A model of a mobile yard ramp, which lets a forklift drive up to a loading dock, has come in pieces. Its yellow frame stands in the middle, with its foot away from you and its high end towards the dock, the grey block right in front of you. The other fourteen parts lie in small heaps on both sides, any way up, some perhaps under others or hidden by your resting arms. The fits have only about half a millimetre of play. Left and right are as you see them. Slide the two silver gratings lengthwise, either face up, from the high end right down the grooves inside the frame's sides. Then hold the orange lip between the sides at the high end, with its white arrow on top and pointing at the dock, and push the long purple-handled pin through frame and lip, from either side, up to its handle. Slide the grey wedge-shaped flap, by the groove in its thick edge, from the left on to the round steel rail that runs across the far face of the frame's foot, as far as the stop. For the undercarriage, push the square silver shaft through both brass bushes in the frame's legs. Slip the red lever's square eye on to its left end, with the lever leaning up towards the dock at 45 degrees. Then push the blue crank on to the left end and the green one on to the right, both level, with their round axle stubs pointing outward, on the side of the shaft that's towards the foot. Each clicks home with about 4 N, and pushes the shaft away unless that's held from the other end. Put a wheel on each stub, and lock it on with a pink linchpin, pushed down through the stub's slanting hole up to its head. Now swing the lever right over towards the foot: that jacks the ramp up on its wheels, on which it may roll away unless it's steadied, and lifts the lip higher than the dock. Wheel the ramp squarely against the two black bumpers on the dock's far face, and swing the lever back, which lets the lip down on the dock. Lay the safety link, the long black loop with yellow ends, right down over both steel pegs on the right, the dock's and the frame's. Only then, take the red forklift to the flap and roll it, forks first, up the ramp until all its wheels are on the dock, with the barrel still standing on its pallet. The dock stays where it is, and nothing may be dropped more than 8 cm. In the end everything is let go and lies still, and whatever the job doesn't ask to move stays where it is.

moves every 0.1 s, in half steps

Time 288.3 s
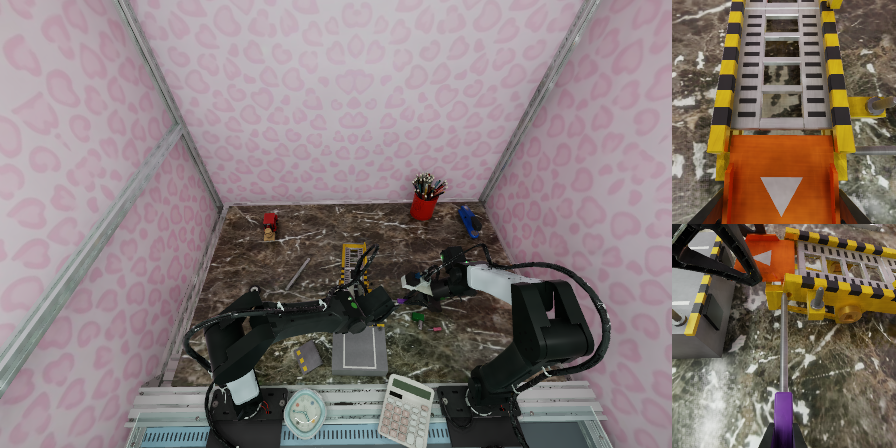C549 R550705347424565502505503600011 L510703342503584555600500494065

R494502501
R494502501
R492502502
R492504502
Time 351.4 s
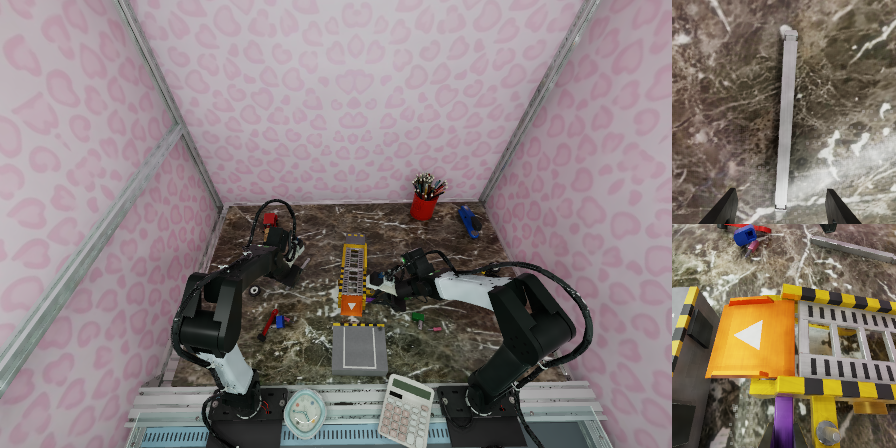C549 R525706348424565504507502600012 L457710371514595530590501456055

L490494472502506498500
L491492475502506498500
L490492473502506498500
L490494472
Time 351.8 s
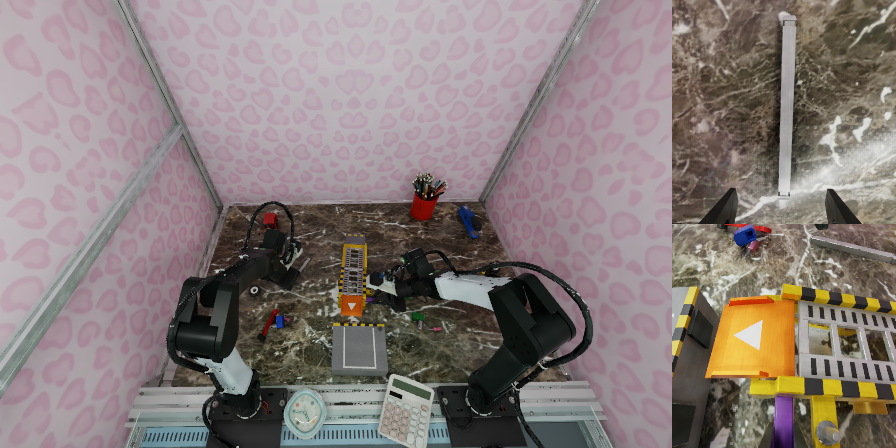C549 R525706348424565504507502600012 L456709369514594530588501453055

L492494473
L495496479
L498496482
L499498484
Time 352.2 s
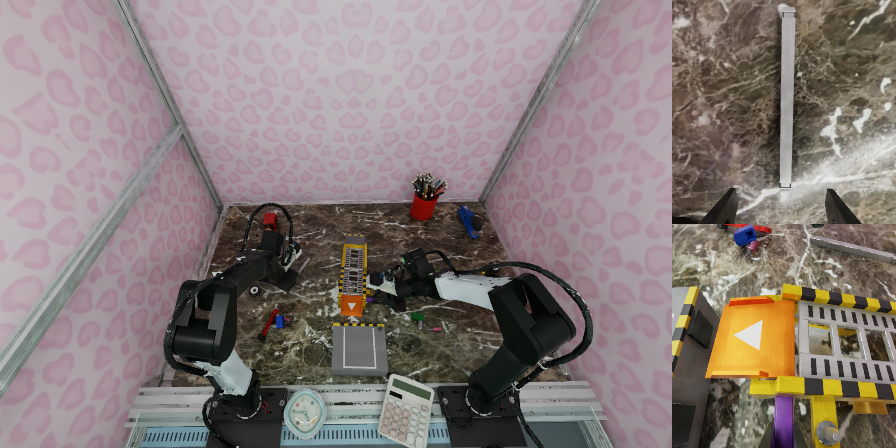C549 R525706348424565504507502600012 L455709368515594530588501452055

L499498484
L499496484
L499496488
L501496494
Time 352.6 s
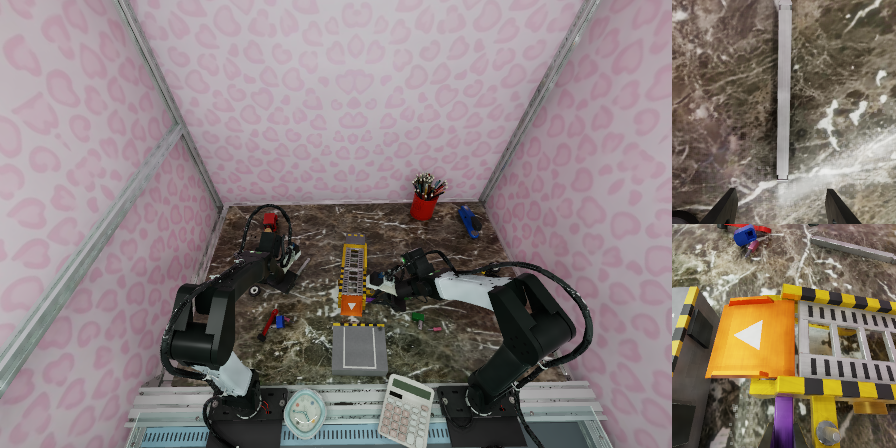C549 R525706348424565504507502600012 L455708366516594530588501452055

hold
hold
hold
hold
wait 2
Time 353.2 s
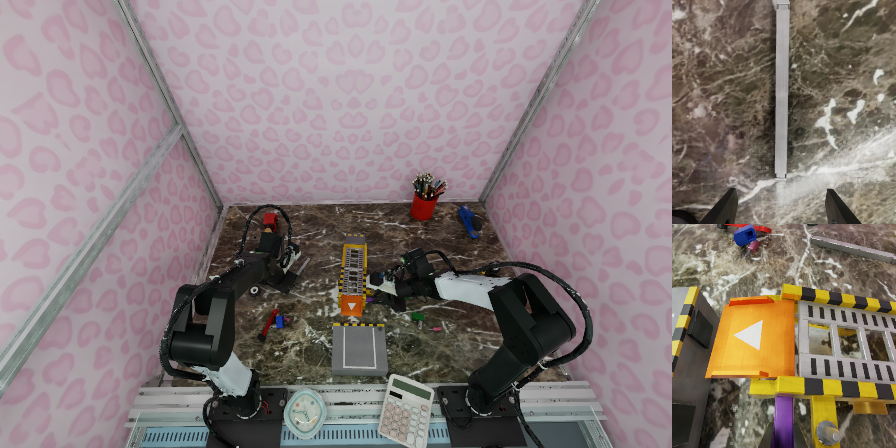C549 R525706348424565504507502600012 L455708366516594530588500452055

L498504498511500494477
L497508497524502487477
L496508499535502482487
L501498514544504478500
